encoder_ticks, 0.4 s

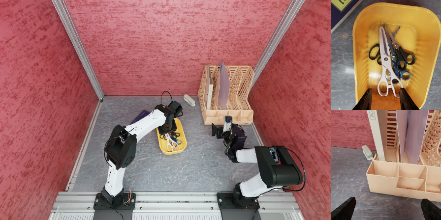R joints 2 90 21 53 -4 -3, 394 -283 120, 96 9 -28, 11 -99 3, 92. L joints -39 115 98 -62 -6 -54, 346 46 119, 22 -4 -97, 26 -96 10, 42. Camera -124 65 892, 63 -1 -78, 0 -100 1
2066,3069,2284,2646,2004,2014,92,1602,3352,3163,1348,1976,1429,42

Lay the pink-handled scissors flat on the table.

2066,3069,2284,2646,2004,2014,92,1573,3518,3349,1136,2099,1335,37
